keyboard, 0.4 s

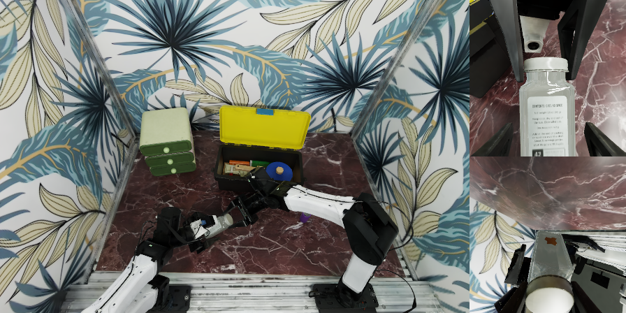R -14 767 319, -80 55 -26, 51 37 -78, 42. L -72 800 299, 75 52 41, 38 16 -91, 72. Camera 904, 1 79 61, 100 -1 0

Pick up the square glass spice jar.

R> s1 x42 L> x72
